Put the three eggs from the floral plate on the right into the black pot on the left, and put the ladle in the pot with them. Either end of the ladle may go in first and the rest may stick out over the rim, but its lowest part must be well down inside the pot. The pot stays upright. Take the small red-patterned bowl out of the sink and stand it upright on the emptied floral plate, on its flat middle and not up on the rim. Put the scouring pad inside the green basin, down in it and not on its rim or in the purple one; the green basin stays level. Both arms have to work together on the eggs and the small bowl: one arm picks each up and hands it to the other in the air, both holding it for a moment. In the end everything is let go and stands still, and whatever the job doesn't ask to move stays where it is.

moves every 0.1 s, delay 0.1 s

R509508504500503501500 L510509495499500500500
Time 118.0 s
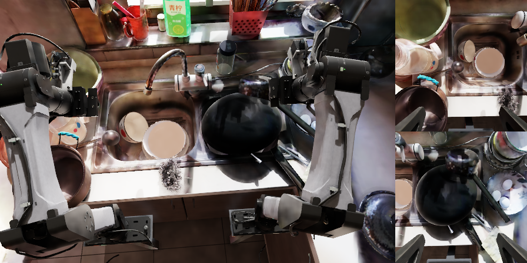C563 R562639352500588547600497505093 L424638344501589545600497503093

R519517508499507501500 L521517489497500500500
R534531516499513503492 L537530479495499500500
R544538524500516504492 L547532473496497500500
R550543530501518504489 L550536470497494500500
R552544533502519504493 L548537472497491500500
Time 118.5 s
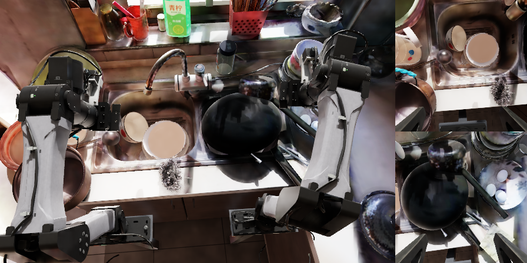C563 R575652355506591541599499488082 L442653336505594535600496496093

R552542535504520504491 L546539475497489500500
R553541535504521504494 L546539476497488500500
R554541535504521504491 L547540477497487499500
R555543533504522504494 L548539477498487498500
R555543531503522503489 L545543478498487499500
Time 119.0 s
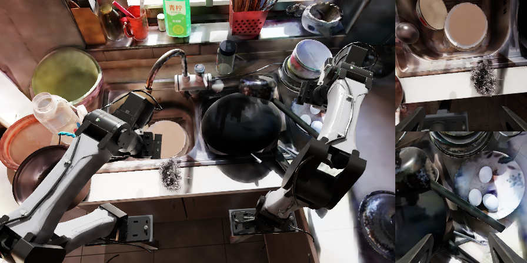C563 R596672367510592537593504463068 L465672323505597524600496496093

R554543529502522503491 L544549480498488500500
R546542529503518502495 L532548485501489501500
R541537529503515500500 L521543491504491501500
R532529528505511497500 L510524499505492500500
R525525527505507496500 L505510504505493500500
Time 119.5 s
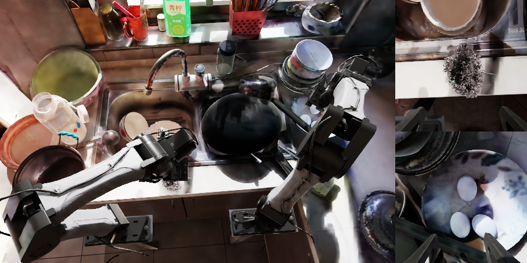C563 R610693375511594531583509445060 L478691315501598520600499501093

R518513520505505496500 L502500506505495500500
R513505513504504497500 L498500504504497501500
R509499508502503497500 L496500502502498502500
R507499505501503498500 L495500501502499503500
R506499503501503498500 L494500500501499503500
